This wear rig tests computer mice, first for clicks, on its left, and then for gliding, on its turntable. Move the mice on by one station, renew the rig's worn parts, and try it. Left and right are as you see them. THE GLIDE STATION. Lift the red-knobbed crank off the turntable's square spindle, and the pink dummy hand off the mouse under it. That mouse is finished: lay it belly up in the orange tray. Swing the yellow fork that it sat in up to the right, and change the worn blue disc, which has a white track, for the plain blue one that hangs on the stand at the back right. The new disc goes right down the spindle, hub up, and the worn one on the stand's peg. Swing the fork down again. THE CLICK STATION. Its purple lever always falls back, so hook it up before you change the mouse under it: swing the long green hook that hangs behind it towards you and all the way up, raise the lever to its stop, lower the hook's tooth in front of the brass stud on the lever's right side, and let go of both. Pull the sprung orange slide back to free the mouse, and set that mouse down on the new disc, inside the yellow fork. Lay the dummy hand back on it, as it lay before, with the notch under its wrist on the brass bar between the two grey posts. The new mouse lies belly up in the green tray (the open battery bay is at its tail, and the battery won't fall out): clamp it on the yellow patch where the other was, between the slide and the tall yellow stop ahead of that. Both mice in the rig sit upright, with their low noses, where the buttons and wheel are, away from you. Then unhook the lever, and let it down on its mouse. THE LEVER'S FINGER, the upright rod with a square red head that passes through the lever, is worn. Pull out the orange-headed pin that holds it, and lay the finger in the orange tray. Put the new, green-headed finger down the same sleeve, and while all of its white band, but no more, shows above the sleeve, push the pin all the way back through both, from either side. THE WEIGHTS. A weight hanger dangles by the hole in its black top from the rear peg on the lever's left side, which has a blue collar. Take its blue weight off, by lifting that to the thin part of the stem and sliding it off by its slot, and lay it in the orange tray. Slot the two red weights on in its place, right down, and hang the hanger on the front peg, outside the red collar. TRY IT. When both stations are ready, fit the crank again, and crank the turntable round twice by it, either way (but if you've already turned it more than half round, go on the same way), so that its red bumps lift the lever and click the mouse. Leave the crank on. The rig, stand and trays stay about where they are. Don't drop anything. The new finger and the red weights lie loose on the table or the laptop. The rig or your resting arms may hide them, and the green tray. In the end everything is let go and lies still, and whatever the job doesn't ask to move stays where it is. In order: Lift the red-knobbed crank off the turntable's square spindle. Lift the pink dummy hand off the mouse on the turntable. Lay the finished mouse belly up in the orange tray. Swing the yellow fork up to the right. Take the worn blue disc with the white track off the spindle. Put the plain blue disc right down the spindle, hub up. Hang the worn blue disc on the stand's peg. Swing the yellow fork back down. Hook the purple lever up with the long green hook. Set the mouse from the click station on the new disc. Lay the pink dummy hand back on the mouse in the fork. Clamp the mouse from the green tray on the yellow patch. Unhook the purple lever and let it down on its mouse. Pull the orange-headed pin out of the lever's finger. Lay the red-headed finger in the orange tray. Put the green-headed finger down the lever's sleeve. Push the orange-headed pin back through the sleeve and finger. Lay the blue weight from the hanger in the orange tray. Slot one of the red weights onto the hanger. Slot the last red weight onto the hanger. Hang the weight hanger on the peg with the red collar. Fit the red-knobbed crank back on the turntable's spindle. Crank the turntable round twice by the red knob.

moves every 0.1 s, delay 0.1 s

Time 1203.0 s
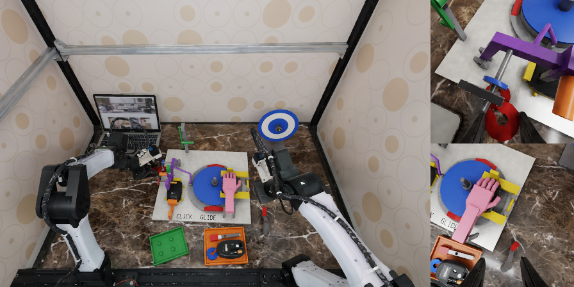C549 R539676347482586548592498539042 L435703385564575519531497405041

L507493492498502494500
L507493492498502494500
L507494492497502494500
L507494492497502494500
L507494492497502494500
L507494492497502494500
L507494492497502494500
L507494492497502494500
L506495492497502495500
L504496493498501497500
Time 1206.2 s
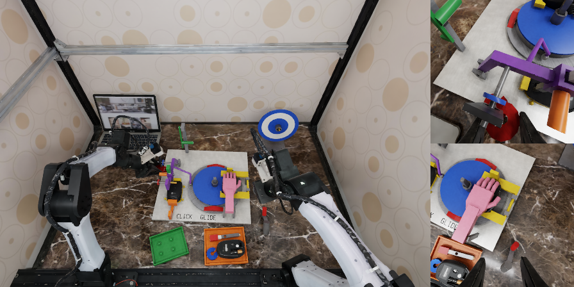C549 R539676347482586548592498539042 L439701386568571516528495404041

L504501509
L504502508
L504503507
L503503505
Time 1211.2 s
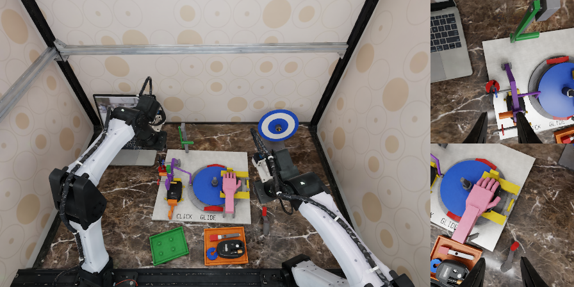C549 R539676347482586548592498539042 L445671388519594529597487479035

L484538502499488507500
L486530504501492506500
L489512508504495505500
L491497512507496504500
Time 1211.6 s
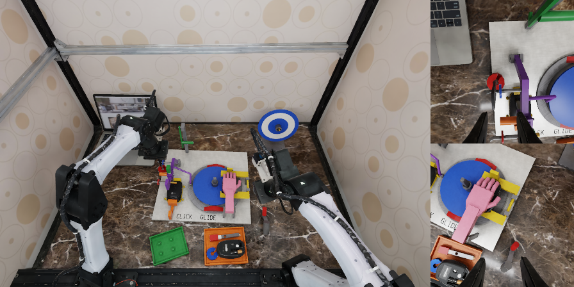C549 R539676347482586548592498539042 L444682385513596523599489490035

L491495510506497504500
L490496507505497505500
L490497506504497505500
L489497505504497505500
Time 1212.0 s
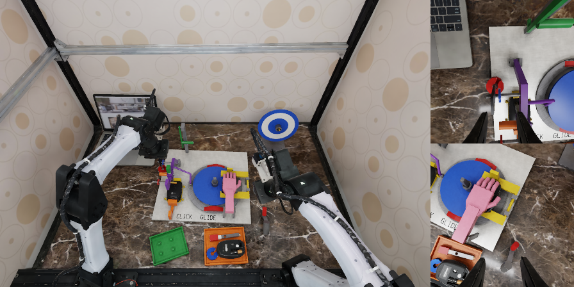C549 R539676347482586548592498539042 L444682386513596526599489490035

L489497505504497505500
L489497505504497505500
L489497505504497505500
L489497504504497505500
L489497504504497505500
L489497504504497505500
L489497504503497505500
L489497503503497505500
L489497503503497505500
L489498503503497505500
L489498503503497505500
L489498503503498505500
L489498503503498505500
L489497503503498505500
L489497503503498505500
L489497503503498505500
L489498503503498505500
L490498503503498505500
L491498503503498505500
L491498502503498504500
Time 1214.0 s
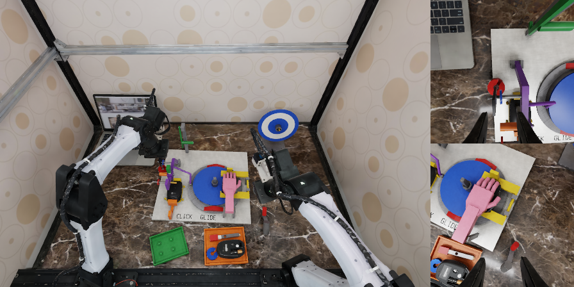C549 R539676347482586548592498539042 L444682387512596527599490491035

L492498502503498504500
L492503502503498504500
L492506503503498503500
L491509503503497503500
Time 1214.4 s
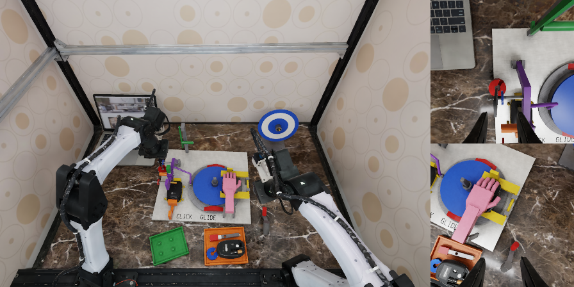C549 R539676347482586548592498539042 L443683387511596527599491491035

L492507504503497503500
L493504505504497503500
L493503505504497503500
L492505505504497503500
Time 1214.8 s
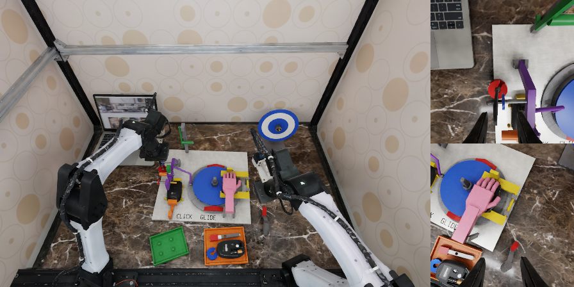C549 R539676347482586548592498539042 L443687387511596526599491492035

L492506504504497503500
L492503504504497503500
L493499504504497503500
L493496505504498502500
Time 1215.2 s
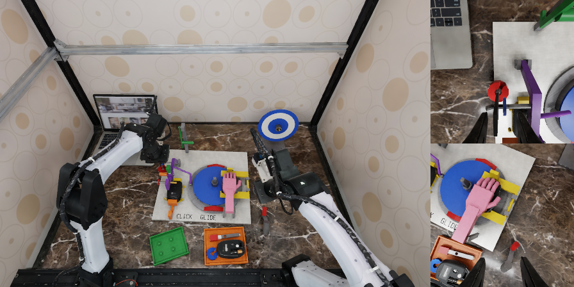C549 R539676347482586548592498539042 L443690387510596526599492492035

L493495504504498502500
L493496503503498503500
L493496502503498503500
L492496502503498503500
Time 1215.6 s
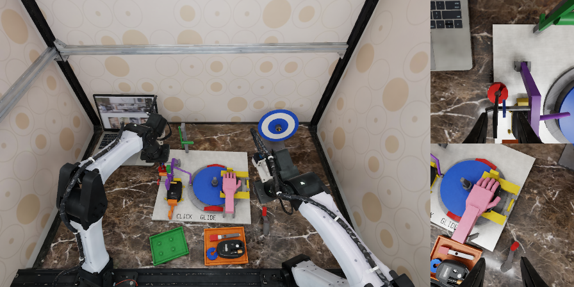C549 R539676347482586548592498539042 L443690387510596527599491492035

L492496502503498503500
L492496502503498503500
L492496502503498503500
L492496502503498503500
L493495501502498502500
L495494501
L496494501
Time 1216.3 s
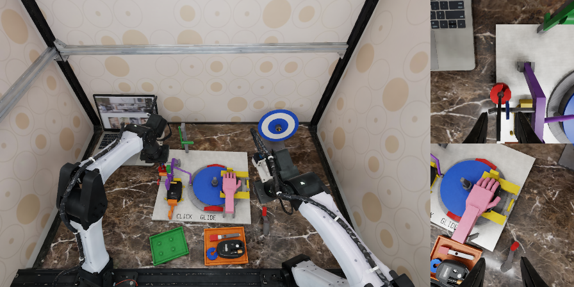C549 R539676347482586548592498539042 L442691387508596528600494493035

L497494501
L497494501
L497494501
L497494501
L497494501
L497494501
L498494501
L499496500
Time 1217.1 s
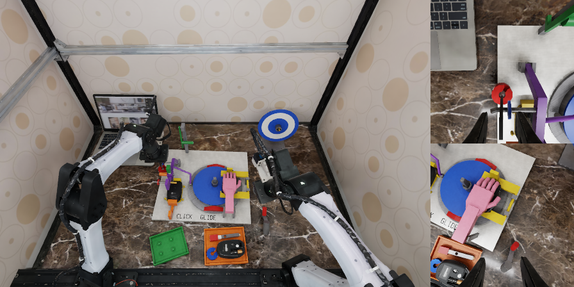C549 R539676347482586548592498539042 L441690388508595529600494494035

L500498500
hold
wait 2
L500500500500500500492
L500500500500500500492
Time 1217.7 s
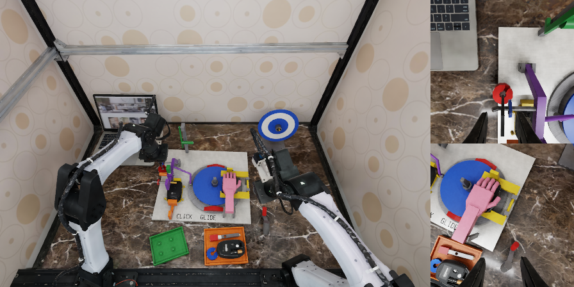C549 R539676347482586548592498539042 L441689388508595529600494494033

L500500500500500500484
L500499500500500500484
L500499500500500500486
L500500500500500500490
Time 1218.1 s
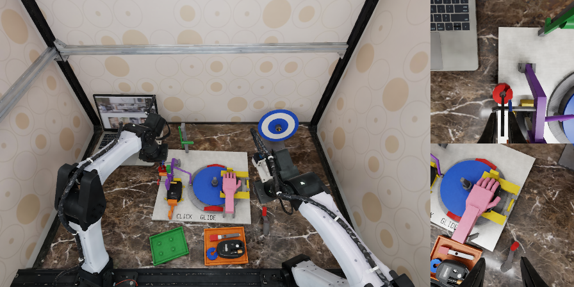C549 R539676347482586548592498539042 L441689388508595529600494494012

L500500500500500500493
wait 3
L500497500
L499494500
L497493500
L494492500
L491491500
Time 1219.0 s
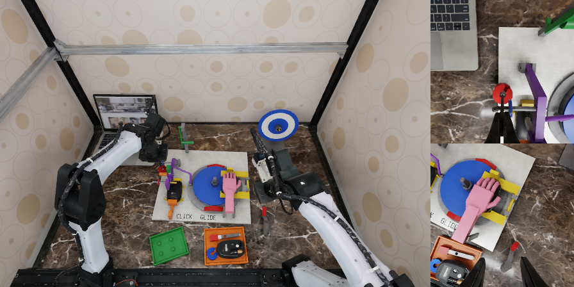C549 R539676347482586548592498539042 L441689388508595529600494494004

L489490500
L483491500
L478492501
L474494497
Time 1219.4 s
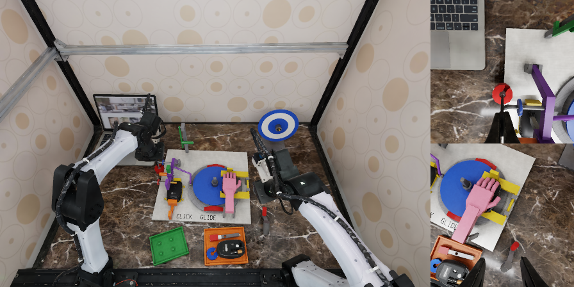C549 R539676347482586548592498539042 L436688388507595530600494497004

L473496491500504500497
L482499475499505499497
L490500465500506499497
L499499473500506498497
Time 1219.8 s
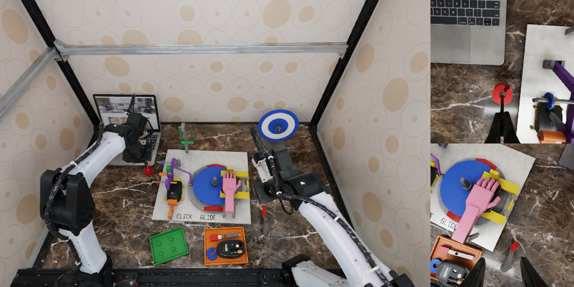C549 R539676347482586548592498539042 L426687383505596529600495499004

L501498473501505498497
L501500472501505498497
L500504472500504498497
L504501474500504498497
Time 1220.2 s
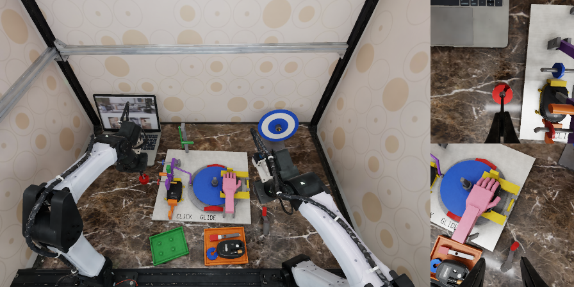C549 R539676347482586548592498539042 L424687373505596529600495498004

L508500479501504498497
L509502484500503498497
L515503490500503498497
L520502496
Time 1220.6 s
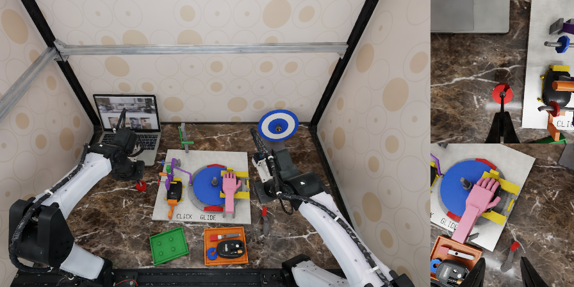C549 R539676347482586548592498539042 L424686366506595530600495497004

L522503497500501499497
L519503499
L514503500500498499497
L512503502
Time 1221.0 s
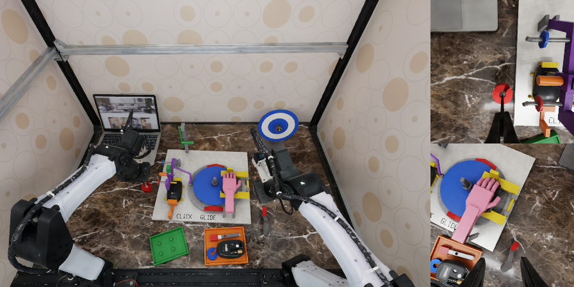C549 R539676347482586548592498539042 L429686364507595530600494495004

L512503502
L513503502
L512503503
L509503504
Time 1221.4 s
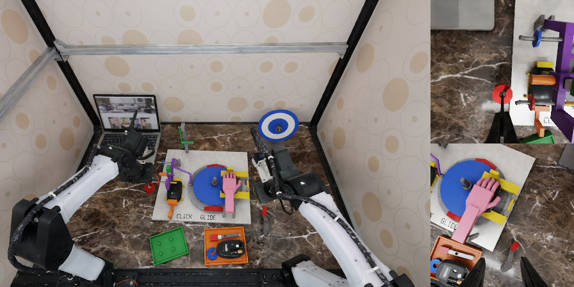C549 R539676347482586548592498539042 L432686363508595530600493496004

L506503505
L505503505
L505503505
L505503505
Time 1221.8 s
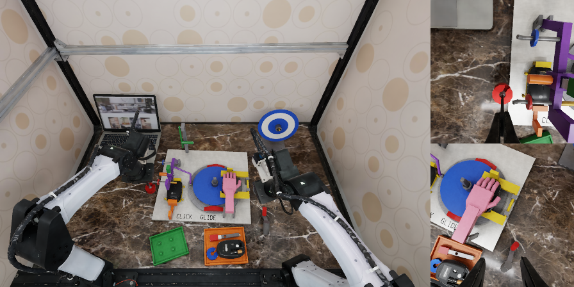C549 R539676347482586548592498539042 L433686363507595530600493497004

L505503505
L505503505
L505502505
L503501505
L502499504
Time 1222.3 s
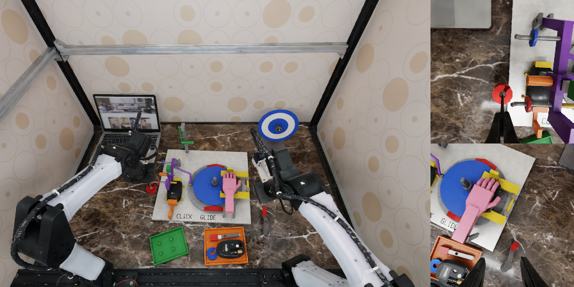C549 R539676347482586548592498539042 L434687364507595529600494497004

L501498502
L501499502
L501499502
L501499502
L501499502
L501499502
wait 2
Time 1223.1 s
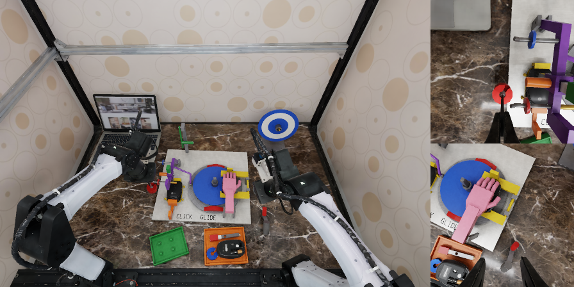C549 R539676347482586548592498539042 L434687364507595530600493497004

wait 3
L502500500
L504500500499501500497
L506500500
L506501499
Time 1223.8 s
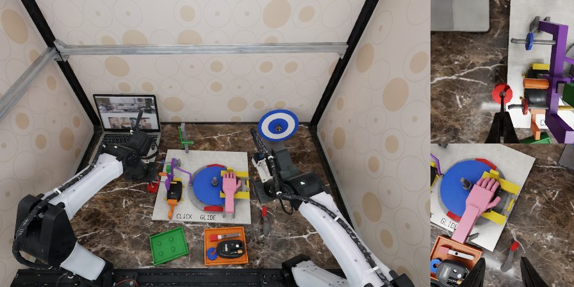C549 R539676347482586548592498539042 L435687365507595530600493496004

L506502497498501500497
L505503497
L505503497
L505504497
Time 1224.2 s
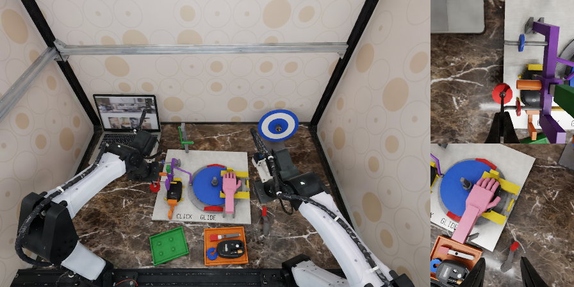C549 R539676347482586548592498539042 L437687365508595530600493495004

L506504497
L506504497
L507503498
L507502499
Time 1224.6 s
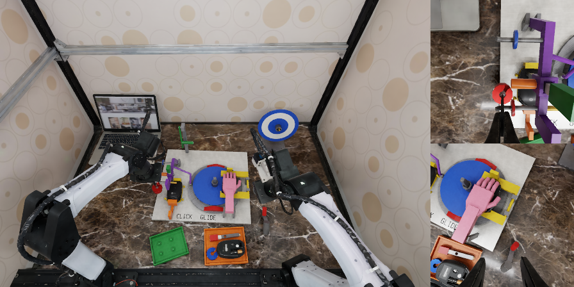C549 R539676347482586548592498539042 L439688365508596528600493494004

L504501499
hold
hold
hold
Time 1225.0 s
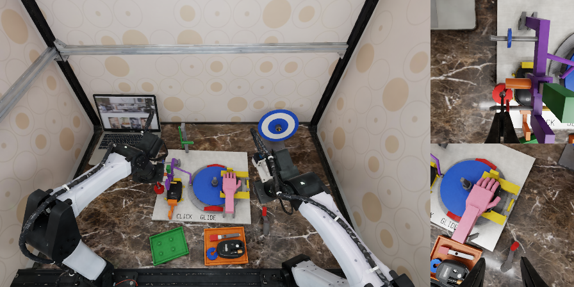C549 R539676347482586548592498539042 L441689364508596528600493495004

R505510492492506498500 L499500500500500501521
R510521485484512497500 L499500500500500500521
R515532476475518495500 L499486499500500500516
R520537470469523494500 L499472498
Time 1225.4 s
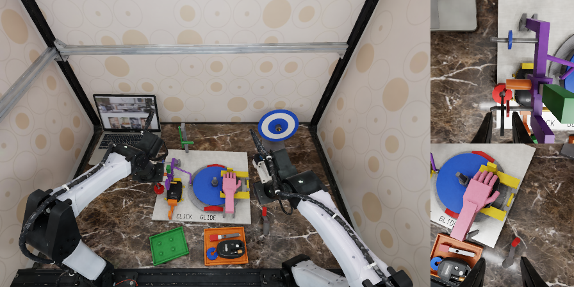C549 R539680345485590541594500534042 L441688365508595529600493495024

R522537467467525494500 L496464495501502500500
R523536465467526493500 L492467489500504500500
R520536468472523494500 L483482476503512500500
R515537469475519495500 L477488468509519498500
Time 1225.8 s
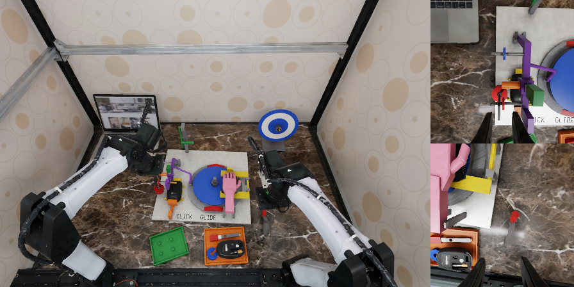C549 R545691336497599514599501512042 L442678367510594534599492493024

R510544474483513497500 L471492462515527496500
R506549481489508498500 L472494463519532494500
R502535489494505500500 L478494469522536493500
R500518497498503501500 L482495472524539493500
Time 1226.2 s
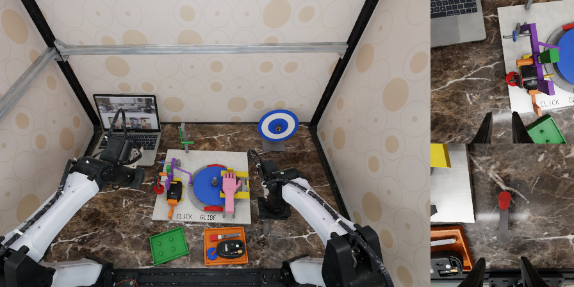C549 R548704328502600497600498500042 L429675355519588544597491475024

R499505502 L488496474523539494500
R499503499 L493496474523539494500
R501502495497502500500 L505497482517532495500
R501502494497502500500 L514498488511525496500
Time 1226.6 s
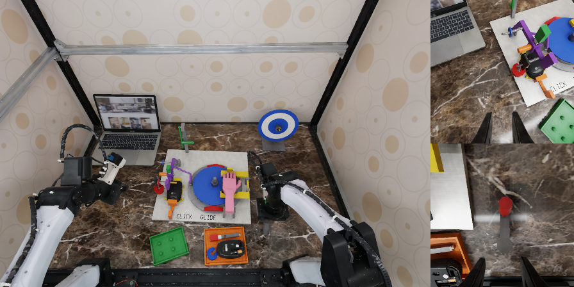C549 R548706330501600499600499499042 L418674348535577554587494452024

R501502493496501500500 L519499493506519497500
R501502493496501500500 L515501494504513497500
R501503493496501499500 L512502495502510497500
R502502493496501499500 L510503495501508497500
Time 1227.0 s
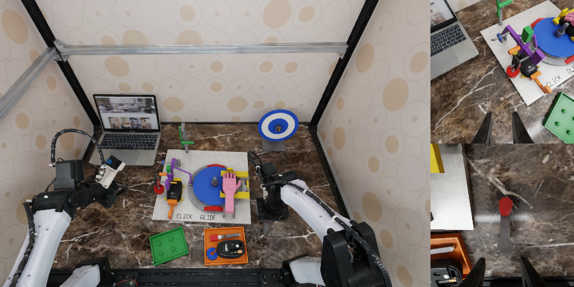C549 R548706330501600499600499499042 L419673347542573554580497440024

R502502493496501499500 L510503495501507497500
R502502493497501499500 L509503495501506497500
R502502493497501499500 L509503495501505496500
R502502493497501499500 L508503495501505496500
